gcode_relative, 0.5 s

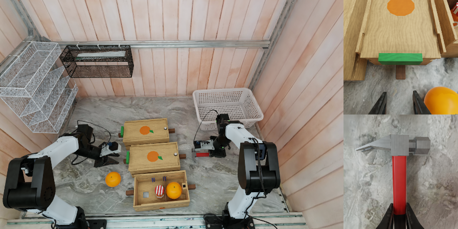R 306 -269 46, 3 22 -97, 100 -3 2, 17. L 271 189 80, 4 -71 -71, -100 -7 1, 33. Camera -119 -62 882, 63 -1 -77, -2 -100 0

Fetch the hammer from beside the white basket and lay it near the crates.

T1 G91 G1 X-0.2 Y0.0 Z-1.2 A0.2 B0.1 C-0.1 S0.0
T2 G91 G1 X0.0 Y0.0 Z0.0 A0.0 B0.0 C0.0 S34.4
